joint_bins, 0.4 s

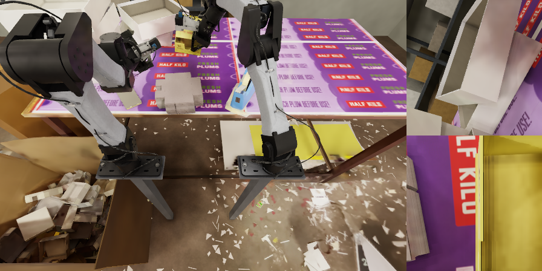R joints 22 139 139 -69 -24 -61, 479 34 152, 14 49 -86, 99 -9 12, 2. L joints 5 86 27 55 11 65, 418 234 198, 99 -11 -8, -11 -43 -90, 91. Camera -244 -1 557, 57 -1 -82, 0 -100 1

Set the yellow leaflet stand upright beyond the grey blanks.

128 162 153 119 131 119 0 133 119 132 91 102 87 255
